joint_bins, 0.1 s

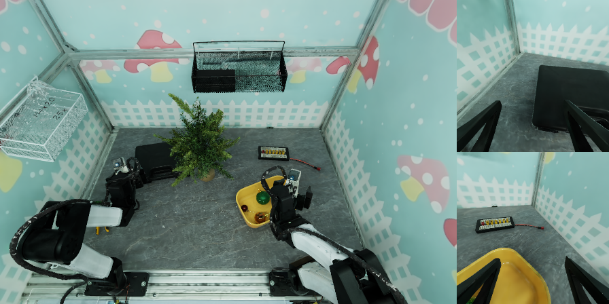R joints 21 63 17 20 49 10, 307 -323 135, 82 -49 -29, -46 -87 18, 91. L joints -3 90 22 51 -23 -6, 389 343 111, 91 33 -27, 34 -94 0, 91. Camera -124 -66 873, 63 0 -78, 0 -100 0

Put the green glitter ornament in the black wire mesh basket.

138 130 136 108 128 144 255 128 128 128 128 128 128 255
